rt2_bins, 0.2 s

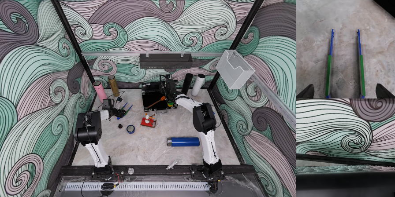R 606 -93 180, 91 6 -41, 8 -100 4, 85. L 444 283 55, 62 -33 -71, -48 -88 0, 81. Camera -131 56 876, 65 0 -76, 0 -100 -1

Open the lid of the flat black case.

0 129 128 128 128 128 128 34 128 128 128 128 128 128 46
